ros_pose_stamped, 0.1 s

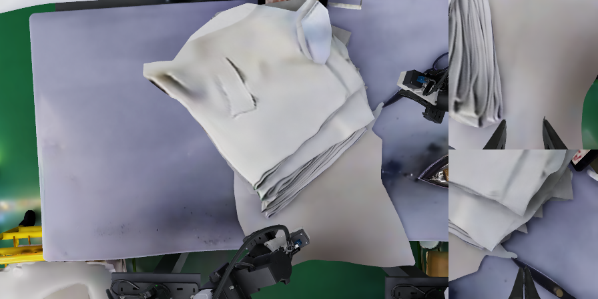R 496 -232 110, 18 63 -76, 94 -33 -5, 0. L 166 41 77, 32 -49 -82, -84 -54 -1, 36. Camera 399 126 1219, -3 4 -100, 0 -100 -4
right_pose: {position: {x: 0.4962, y: -0.2320, z: 0.1097}, orientation: {x: -0.772, y: -0.533, z: -0.268, w: 0.220}}
right_gripper: {position: 0.0000}
left_pose: {position: {x: 0.1664, y: 0.0410, z: 0.0774}, orientation: {x: 0.834, y: -0.460, z: 0.268, w: 0.143}}
left_gripper: {position: 0.0360}

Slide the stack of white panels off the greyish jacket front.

right_pose: {position: {x: 0.5084, y: -0.2039, z: 0.0692}, orientation: {x: -0.698, y: -0.606, z: -0.285, w: 0.253}}
left_pose: {position: {x: 0.1603, y: 0.0244, z: 0.0218}, orientation: {x: 0.830, y: -0.474, z: 0.258, w: 0.142}}
